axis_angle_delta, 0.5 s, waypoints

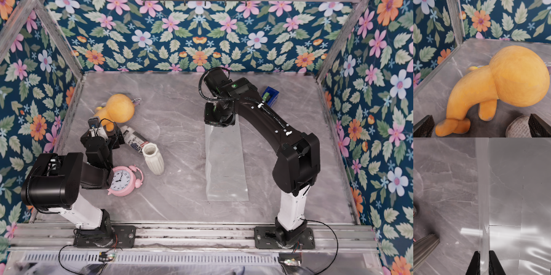R 355 -58 173, 19 25 -95, -1 -97 -26, 9. L 373 361 97, 92 30 -24, 30 -95 -5, 94. Camera -131 -36 929, 49 0 -87, 1 -100 1

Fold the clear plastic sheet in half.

right position: 0.7 -11.5 -5.1; rotation: 0.96 -0.19 0.23 11.5; gripper: 0.5
left gripper: 9.4
